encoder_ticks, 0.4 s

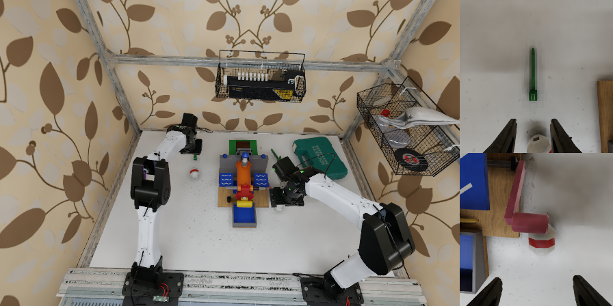R joints 30 91 66 -54 3 25, 281 -153 92, 18 6 -98, 9 -100 -4, 74. L joints -10 127 110 -47 -3 -5, 535 231 93, 44 -1 -90, -5 -100 -1, 38. Camera -128 51 879, 64 1 -77, 3 -100 1
2394,3085,2803,1432,2083,2327,74,1940,3498,3303,1518,2015,1988,38

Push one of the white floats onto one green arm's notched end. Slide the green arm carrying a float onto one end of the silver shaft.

2397,3095,2800,1474,2124,2322,74,1940,3498,3303,1518,2015,1988,38
